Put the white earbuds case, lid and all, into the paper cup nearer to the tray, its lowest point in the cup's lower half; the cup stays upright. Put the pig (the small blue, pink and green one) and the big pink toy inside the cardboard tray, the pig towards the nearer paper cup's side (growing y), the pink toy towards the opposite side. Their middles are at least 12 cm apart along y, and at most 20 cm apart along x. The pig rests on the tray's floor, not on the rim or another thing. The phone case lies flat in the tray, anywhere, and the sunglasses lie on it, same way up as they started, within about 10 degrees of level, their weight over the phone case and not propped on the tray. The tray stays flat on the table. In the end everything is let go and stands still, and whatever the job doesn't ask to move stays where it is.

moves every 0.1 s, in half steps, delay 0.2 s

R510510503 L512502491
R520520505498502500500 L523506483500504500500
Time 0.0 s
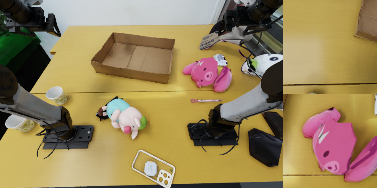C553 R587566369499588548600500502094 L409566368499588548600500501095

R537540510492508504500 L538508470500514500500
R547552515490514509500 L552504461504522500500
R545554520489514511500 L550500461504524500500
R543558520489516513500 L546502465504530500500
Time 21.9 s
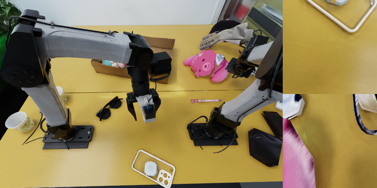C553 R627621377539576552579501439026 L503611301511588454402503481067

R492502508489490515500 L512532433492522508500
R490504507487490517518 L514530435494516506500
R490502509485490519518 L520526429494512504500
R493496514487490519509 L524528421494512504500
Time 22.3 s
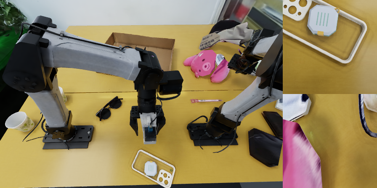C553 R626619378533580549580504440039 L504615288503588452400501496067

R491492517485488523518 L520530423494510506500
R485494513481486527518 L519528437494504508500
R483494515478484529524 L516520461496498506500
R481496513478484531515 L513516477496498506500
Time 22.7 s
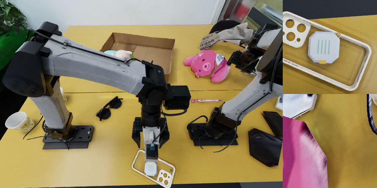C553 R625617380524586545581507442069 L506617277500588452400502504067

R478500509476484533509 L509514487496498506500
R476502507474484536500 L505514490496500506500
R476502507474486536500 L505514490496500506500
R476502507476486533500 L505514490496500506500
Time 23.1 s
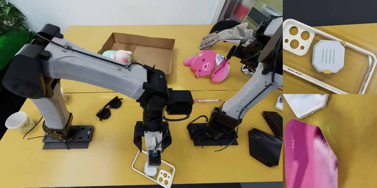C553 R625614383511592538583512445089 L507618275501588452400502503067

R478506499479488527500 L503512490496502506500
R478506497481488525500 L502508492496502504500
R480504499483490525500 L500502494
R484504505485490523500 L498498498
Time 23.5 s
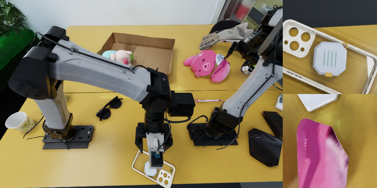C553 R623612385498596529583517448089 L508619274499587451400500502067

R484504507489492519500
R484504505491492517500
R486506505493494512500 L496500500
R488508507495494510500 L494502500
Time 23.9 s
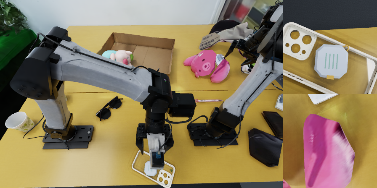C553 R622611386491597523583520448089 L509619274499587450400500503067

R490510505496494508500 L496502500
R492512504496496508500
R494510506498496508500
R494510506498496506500
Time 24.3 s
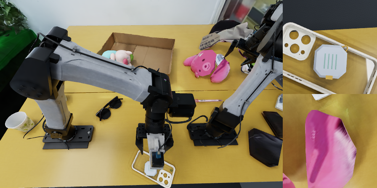C553 R622610386489597522583521448089 L508619274498587450400500503067

R496510506498496506500
R496504502
hold
hold
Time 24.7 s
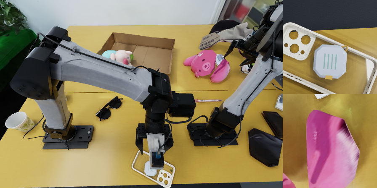C553 R621612386487597521583522449089 L508619274498587450400499503067

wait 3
R511510517506502496500 L510516493500502496500
R522522533512502491500 L521530489501502490500
R520552535510506493500 L517554475500506492500
R514580529506512496500 L510570467500506496500
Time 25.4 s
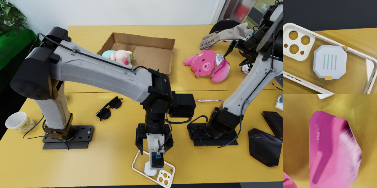C553 R621612387486597521583523450089 L508619273498587450400500503067

R505584518500512500500 L506564472500506498500
R497582516498514500500 L507552476
R493578520500512500500 L511542479500498496500
R491574515498510500500 L509536481
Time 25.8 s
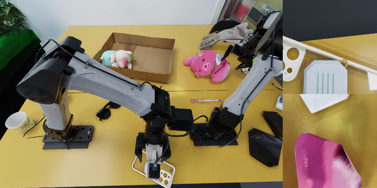C553 R623622390487596523582523448089 L507630268495587450400499509067

R493570510496508500500 L509534483
R494552506496506500500 L507528488500496500500
R496538504498506498500 L508522492
R496526502 L508516496
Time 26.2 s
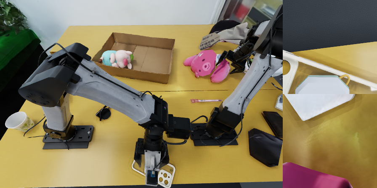C553 R621631392486597522580524445089 L506635265494587451400499510067

R498520498 L506510498
R498518496 L506506500
R498518494 L506506500
R498518494496504500500 L506504500
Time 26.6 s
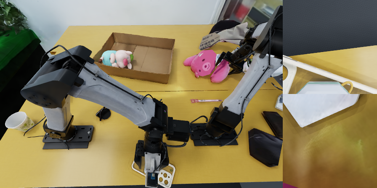C553 R621633393487596523580524445089 L506637264494587450400499510067

R496516494496504500500 L506504500
R498514494 L504504500
R498510496 L502504500
R502506498498502498460 L500502500500498500467
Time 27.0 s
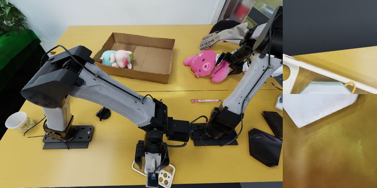C553 R621635392487596523579524444089 L507637264495587450400499509067

R502502500498500498460 L500502500500498500467
R502500500498500498460 L500500500500500500483
R502500500500500500460 L500500500500500500491
R500500500500500500460 L500498500500500500491
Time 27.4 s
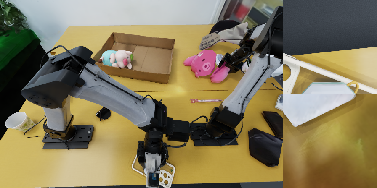C553 R620635392487597522579524443052 L507638264496587450400499508044

R500500500500500500460 L500498500500500500490
R500500500500500500460
hold
hold
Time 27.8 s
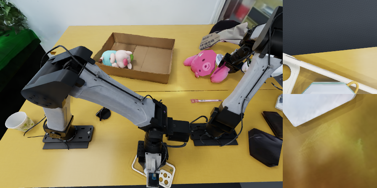C553 R620635392487597522579524443051 L507638264496587450400499508044

L500490500
L500480500
R500492500 L496450504
R500484500 L495422510502498500490
R500482500 L499416510
R500450500 L482402541504486494490
R498416502 L462402572506476494490
R489394511504496498490 L453420585508466498490
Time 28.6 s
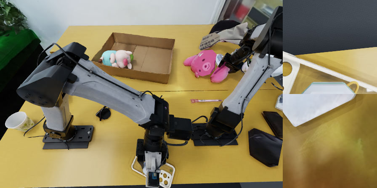C553 R621635392487597522579523443051 L506632264494587451400497507044

R475382515506494500490 L454444579510464499490
R463378516508494500490 L459468562512466503490
R447380519510492501490 L463480556512466503490
R439386521512492499490 L469480554512466501490
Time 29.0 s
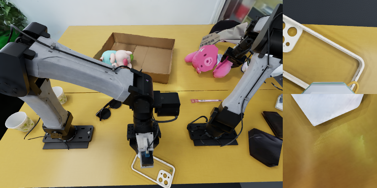C553 R620626394488597520580521444051 L500620275504588452400500491044

R431394524512492499490 L473478560512464499490
R449414517510496501490 L484480545510474497490
R449422521512496501490 L482484543510474499490
R443424525514496501490 L478486545510472499490
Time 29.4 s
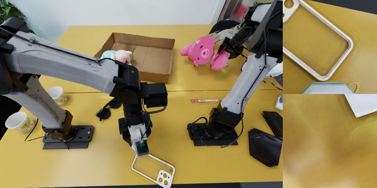C553 R612616398488597520584521449051 L495619281508589456403497477044

R432422534516494499490 L473484554512466499490
R442430529516494501490 L480482545510474497490
R442434531516494501490 L482482543510474497490
R442438531514496501490 L478486545510472499490
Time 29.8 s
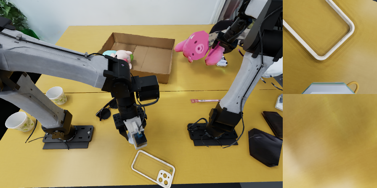C553 R602610403488597522586521454051 L492618288513591460408497462044

R432438540516494501490 L471488554512466501490
R444448533514494501490 L478486543510474499490
R442460531512494503490 L476486541510474499490
R442468533508496504490 L472488544510472501490
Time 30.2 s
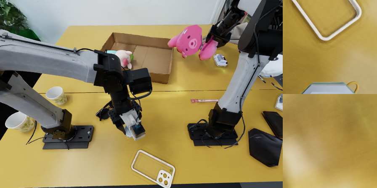C553 R592604409488596526589522460051 L489617293518592464414497450044

R432468542510494503490 L465488550512468503490
R444468535510496503490 L474488542510474501490
R440470533510496503490 L472490540510474501490
R440470535512496503490 L468490540510472501490
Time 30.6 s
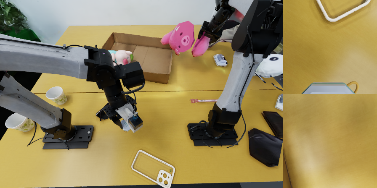C553 R582602414487595528591523465051 L485616299521593469421497438044

R430468544514494503490 L461490546512468503490
R442472535512494503490 L470488538512474501490
R440472537514494503490 L468490538510474503490
R438472540514496503490 L464492538510472503490
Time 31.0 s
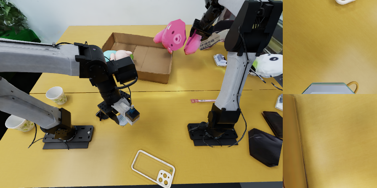C553 R572601419486595529592523469051 L481615303523594474430497428044

R428472546516494503490 L456490545510466503490
R440472537514494505490 L466490536510474501490
R440476535516494505490 L464490534510474503490
R438476540518496507490 L460492534508474506490
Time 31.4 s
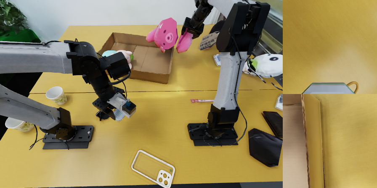C553 R561601424485594531594524475051 L476614308524595479441497419044

R427474550522494507490 L454492541510468505490
R439472548522494507490 L464492532510476505490
R434476546522494507490 L462494528510476505490
R435480548522494507490 L456494531508472506490
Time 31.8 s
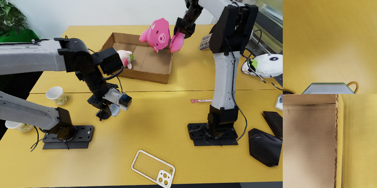C553 R551603427483593533595525479051 L471614312524596484453497412044

R427482556524494507490 L448492537508466508490
R439480550521494509490 L460492528508474506490
R440490545518494507490 L459494526508476508490
R444500545516494507490 L454494529508474508490
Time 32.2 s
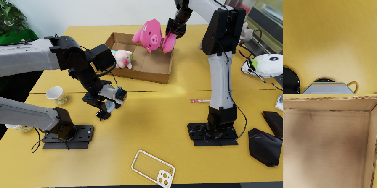C553 R541605432481591537596526485051 L465613316524596488466497406044

R437508550516494507490 L446494533508468508490
R440526545512494507490 L440492533509464510490
R448538539510496505490 L438492532509464510490
R462536532508498506490 L442494529507466510490
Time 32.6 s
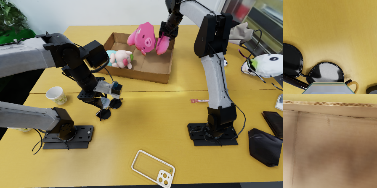C553 R534610436480591537596526489051 L460613320523597492478497403044

R478518529510500507490 L432494530507464512490
R487506527510502507490 L424494530505458514490
R491492523512502507490 L416494531505454516490
R491480523512502507490 L413492529505454516490
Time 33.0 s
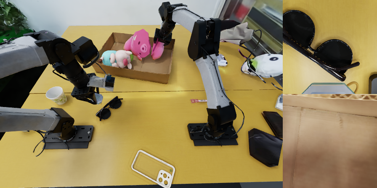C553 R527621438480591535596525491051 L451612325520598497501497400044

R493476518510502507490 L415492527505458516490
R493468518512500507490 L421490524505464514490
R493468518512500507490 L437488520505474512490
R493470518510500507490 L447488517505480512490
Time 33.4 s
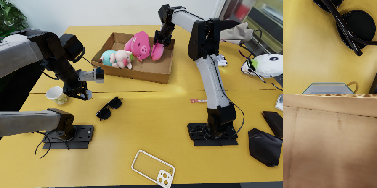C553 R527624438480591535596525491051 L439612330515599501529496404044

R493470514508500508490 L455486517505484512490
R495472510508500506490 L459486516507486510490
R494474508506500506490 L463484516507488510490
R496476506506500506490 L467486514507490510490
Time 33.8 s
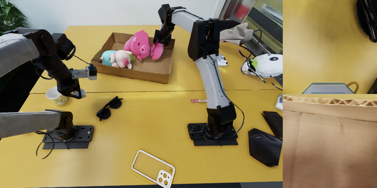C553 R527623440479591537596526491050 L432612331512599501541496409044

R498478502 L473484514507494510490
R498480502 L473486512506494508490
R500482498 L471484514506492508490
R500484498 L471486514504492508490
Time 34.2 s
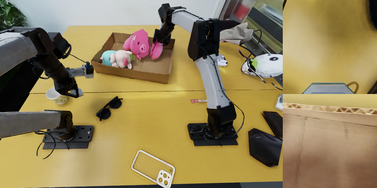C553 R526622441478589539596527492050 L429612332510599501548496412044

R502490498 L477486511504496508490
L482486509506500508490
R502508498 L486486507506502508490
R502512496 L486486507506502508490
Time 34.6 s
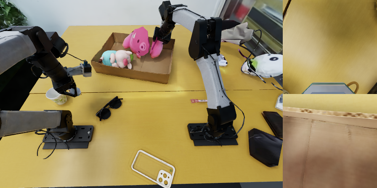C553 R526619441476588541595529492050 L426612333509600501552496415044

R500510498 L486486507506502508490
R502508498 L486486507506502508490
L490488507506502506490
L492492502504500504490
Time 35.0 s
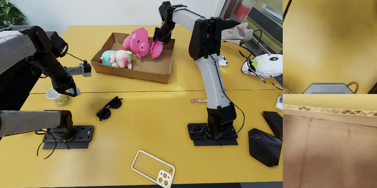C553 R526620441477588540595529492050 L426612333508600501552497415044

L496494500
L498496500
hold
hold
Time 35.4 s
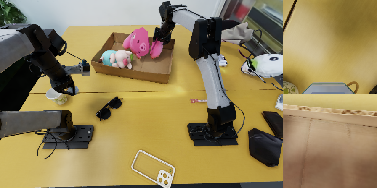C553 R526620441477588540595529492050 L425610334506600503552500414044

hold
R500514498496500498490 L496500502
R502526496494500496490 L490498503
R500540502494500496490 L474496507500494500490
R498556508494500496490 L461494510498488502490
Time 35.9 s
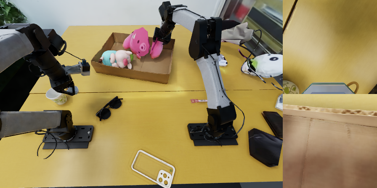C553 R526620441477588540595529492050 L424610334506600503552500415044

R500568506492500496490 L445494513496480502490
R500578504490500497490 L437496516494476504490
R502570500492500496490 L427498518494472504490
R502564498492500496490 L421500518492470504490
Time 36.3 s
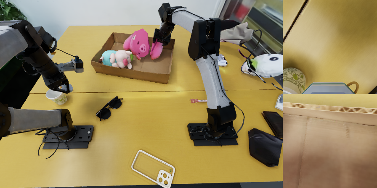C553 R526622441477589539596528492050 L418609335505600505559501419044

R502556498492500496490 L419504521492470504490
R500544500494500496490 L419508523494472506490
R500542500 L437510522496482504490
R502542500 L453508517500490504490
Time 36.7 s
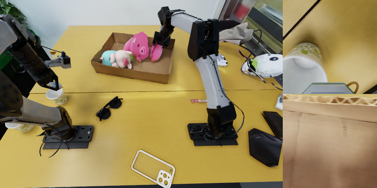C553 R526626440478590537596527491050 L404608338502600501575499434044

R502540502496500496534 L475506513
R502540502496500496534 L486506509
R502538500496500496528 L494506508
R504532496494500496500 L494506506
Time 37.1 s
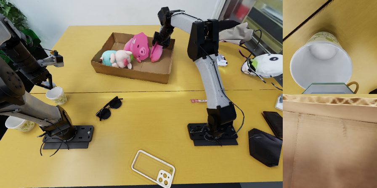C553 R526627441477590538596528491068 L397609340500600500580500440044

R506522494494500496500 L496506506
R506512494 L496506506
R504504496 L496504506
R504498496 L498502504
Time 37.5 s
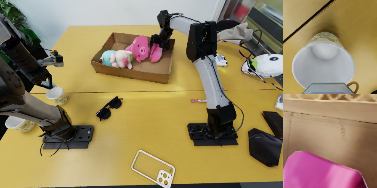C553 R526631441478591536596527491083 L397609340500600500580500440044

R502498496
hold
hold
R504486502
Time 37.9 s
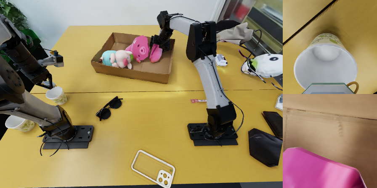C553 R526632440478591535596526491083 L396609341500600500580500439044

R506478502
R514454499502500500500
R518434495
R520438493
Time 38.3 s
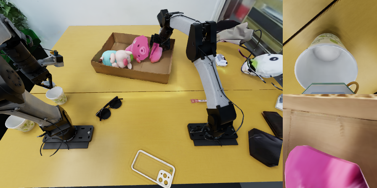C553 R526629440478591535596527491083 L396609341500600500580500439044

R515428479502498500500
R508430462502496500500
R501418446502494500500
R500410462508494502500
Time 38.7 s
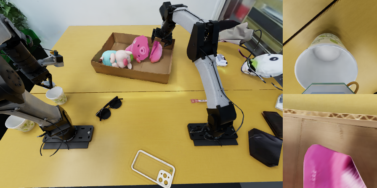C553 R528621441478590537596527490083 L396609341500600500580500439044

R488398459512490501500
R475410441510488499500
R466424422506484498500
R470436438506486500500
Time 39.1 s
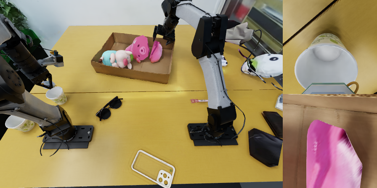C553 R529614436479591536596526490083 L396609341500600500580500439044

R471436442508486500500
R472440437506484498500
R468442424504482496500
R470444434506482496500
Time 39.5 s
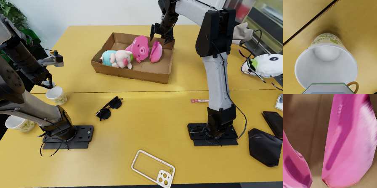C553 R524607425477591533597526497083 L396609341500600500580500439044

R470446430506482496500
R474450425506482494500
R471454415506480494500
R476456429506484496500
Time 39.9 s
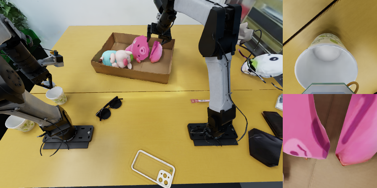C553 R518603415475592531597524505083 L396609341500600500580500439044

R478456427508484496500
R482458427510484495500
R479462413508480496500
R480462431510484497500
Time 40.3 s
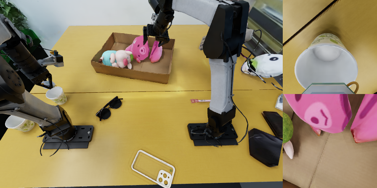C553 R513600404475593528597522514083 L396609341500600500580500439044

R482462433510484497500
R486468429510484497500
R485470415510480497500
R488470431510484499500
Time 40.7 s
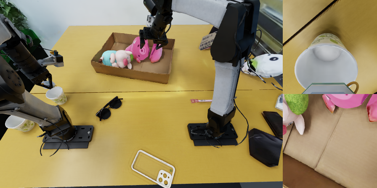C553 R509597394474593527596520521083 L396609341500600500580500439044

R488468433512484499505
R490472430512484499505
R489478414512482497500
R492476432512484501500
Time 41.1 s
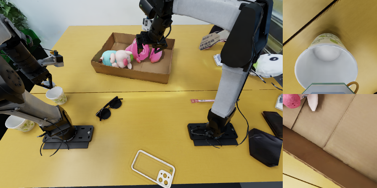C553 R506595380474593524593518531086 L396609341500600500580500439044

R494476434512486501500
R498480432512486501500
R498486420512484499500
R496486432510486501500
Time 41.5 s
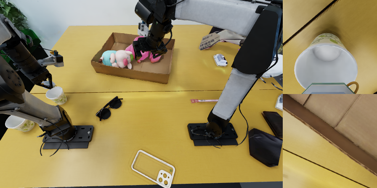C553 R504595368474594523590515540087 L396609341500600500580500439044

R500484436510488503500
R504490434510490503500
R505494418510488501500
R502490434508490504500
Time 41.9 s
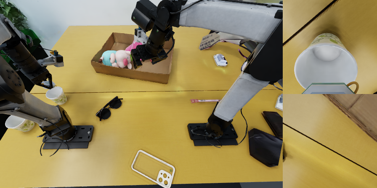C553 R503595356473594522586513549087 L396609341500600500580500439044

R507490438510490503500
R510496435510490503500
R514502421510488501500
R508496435508490504500
